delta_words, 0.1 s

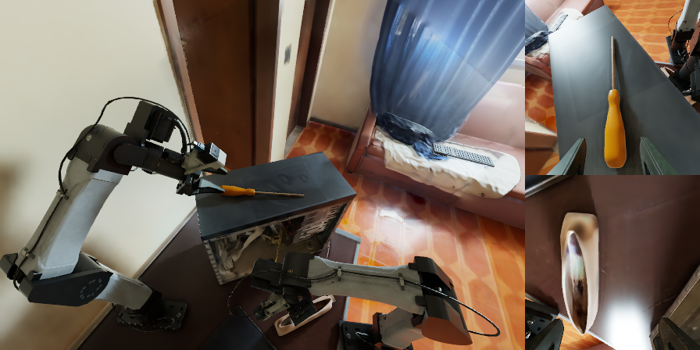R 109 697 159, 12 99 7, -46 0 89, 83. L -91 376 336, 81 57 11, -5 26 -96, 47. Camera 804, 2 72 69, 100 -3 0

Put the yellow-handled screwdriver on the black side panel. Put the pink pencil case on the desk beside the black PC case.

R right 21 down 5 near 29 cw 3 close 1 L right 12 down 20 away 8 tipnear 4 ccw 2 tipleft 4 close 1
